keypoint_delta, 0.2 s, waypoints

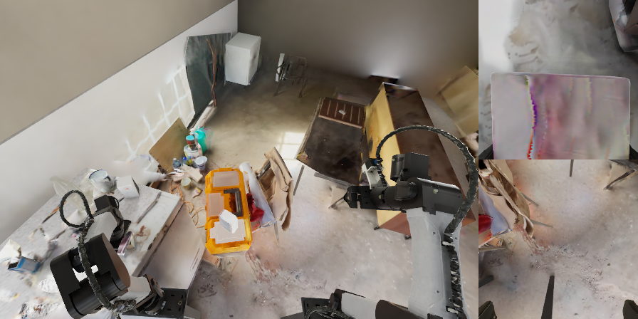R 398 547 316, 3 88 48, 100 -1 -5, 93. L -481 802 265, -38 92 -2, 5 4 100, 86. Camera 865, 1 75 66, 100 -1 0

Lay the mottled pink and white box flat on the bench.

L506483496488491473491502556
